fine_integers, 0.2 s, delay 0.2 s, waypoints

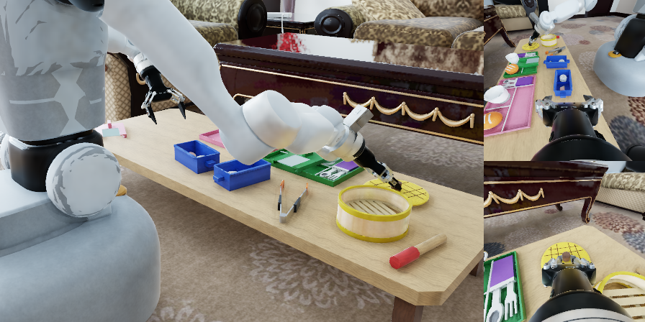R 682 -444 219, 64 -41 -65, -53 -85 1, 27. L 492 222 297, -17 -68 -71, -97 24 0, 100. Camera -434 -880 733, 70 61 -37, 66 -75 1
68177,-44422,21885,25561,-7315,11705,2729,49155,22179,29703,15147,-19356,6186,10029

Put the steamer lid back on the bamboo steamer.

66206,-45443,28806,25500,-7423,11814,0,49187,22154,29734,15067,-19314,6180,10100
